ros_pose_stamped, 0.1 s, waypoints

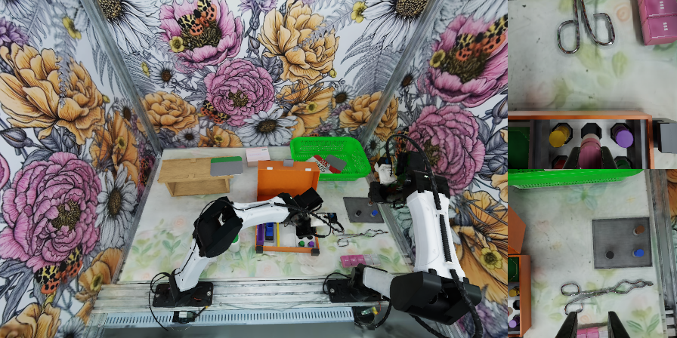R 250 -367 250, 46 -5 -89, -9 -100 0, 25. L 199 -172 86, 0 -52 -85, -100 7 -4, 17. Camera -155 65 881, 65 -2 -76, -2 -100 0
right_pose: {position: {x: 0.2502, y: -0.3673, z: 0.2496}, orientation: {x: 0.970, y: -0.045, z: 0.238, w: 0.013}}
right_gripper: {position: 0.0251}
left_pose: {position: {x: 0.1992, y: -0.1716, z: 0.0864}, orientation: {x: 0.652, y: -0.708, z: 0.198, w: 0.185}}
left_gripper: {position: 0.0171}

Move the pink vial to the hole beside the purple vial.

right_pose: {position: {x: 0.2497, y: -0.3668, z: 0.2488}, orientation: {x: 0.970, y: -0.044, z: 0.238, w: 0.011}}
right_gripper: {position: 0.0247}
left_pose: {position: {x: 0.1992, y: -0.1716, z: 0.0664}, orientation: {x: 0.650, y: -0.707, z: 0.206, w: 0.185}}
left_gripper: {position: 0.0000}
